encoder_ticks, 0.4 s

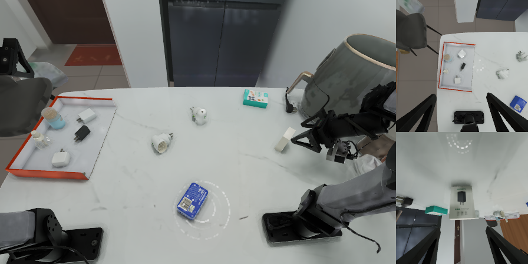R joints -41 80 49 -56 -39 95, 243 -372 105, 44 47 -77, -71 70 2, 81. L joints 11 76 99 -85 6 11, 273 352 319, 48 1 -88, 0 -100 -1, 92. Camera -84 -2 563, 60 -8 -79, -9 -100 4
1582,2960,2609,1408,1604,3130,81,2178,2913,3180,1086,2112,2169,92

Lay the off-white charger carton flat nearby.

1614,3005,2558,1542,1608,3156,81,2178,2913,3180,1086,2112,2169,92
